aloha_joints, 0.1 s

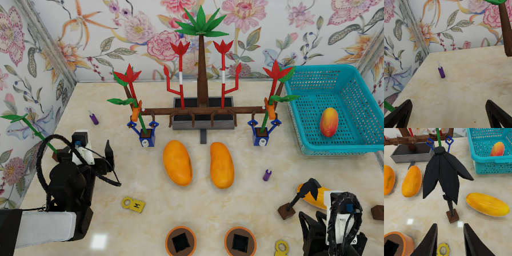R joints 73 27 31 -60 51 55, 161 -223 162, 84 10 -53, 7 -99 -8, 29. L joints 2 87 13 63 -9 10, 367 342 124, 97 19 -16, 16 -97 -21, 93. Camera -2 -1 710, 59 7 -80, 4 -100 -5
[0.028, 1.515, 0.232, 1.106, -0.163, 0.178, 1.00, 1.278, 0.480, 0.535, -1.052, 0.886, 0.968, 0.31]

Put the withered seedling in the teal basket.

[0.028, 1.515, 0.232, 1.106, -0.163, 0.178, 1.00, 1.422, 0.501, 0.352, -0.863, 1.224, 0.991, 0.30]
